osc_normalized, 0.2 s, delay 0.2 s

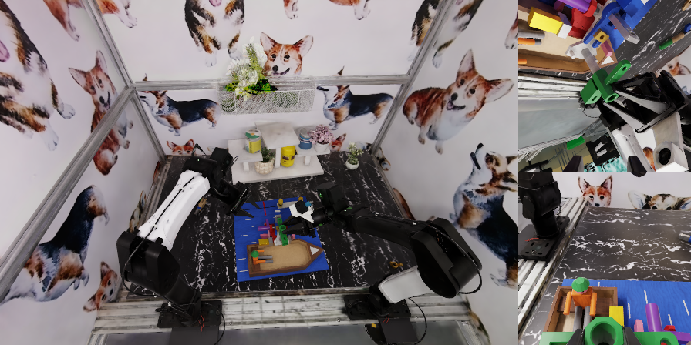R 213 -17 172, -14 95 -29, 99 14 -1, 22. L 236 91 253, -12 -68 -73, 66 -60 45, 31. Camera -145 74 863, 66 -1 -75, -3 -100 -2

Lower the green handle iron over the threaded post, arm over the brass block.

[0.000, 0.000, -0.052, 0.000, 0.000, 0.000, 1.00, 0.000, 0.000, 0.000, 0.000, 0.000, 0.000, 0.34]
